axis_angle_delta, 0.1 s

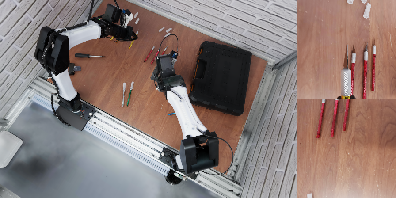R 331 -27 149, 45 32 -84, 15 -95 -28, 27. L 471 200 109, 51 -46 -73, 5 -82 56, 7. Camera 11 -130 908, 23 12 -97, 47 -88 0

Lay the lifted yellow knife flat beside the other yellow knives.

right position: -0.4 -7.4 -0.9; rotation: -0.92 -0.39 0.00 14.1; gripper: 2.8
left position: 1.0 6.0 -2.7; rotation: 0.97 0.20 -0.14 21.0; gripper: 0.0
